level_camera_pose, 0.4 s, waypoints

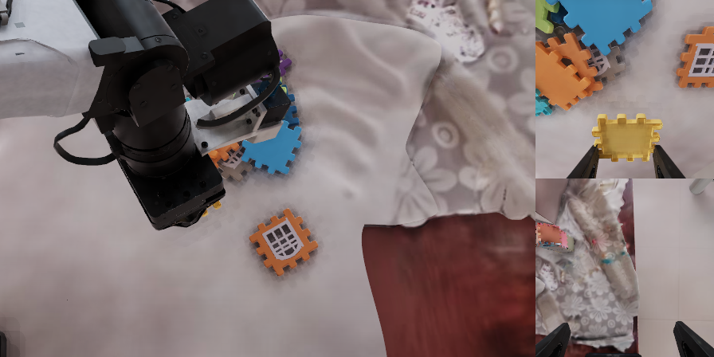R 406 402 436, -7 89 45, 99 2 12, 95. L -141 656 234, -6 100 -7, 50 -4 -87, 50. Camera 711, -8 93 35, 100 9 0
R602600359493589545599502512095 L465664309494600493550496413050

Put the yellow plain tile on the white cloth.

L465664304496600496549498413040
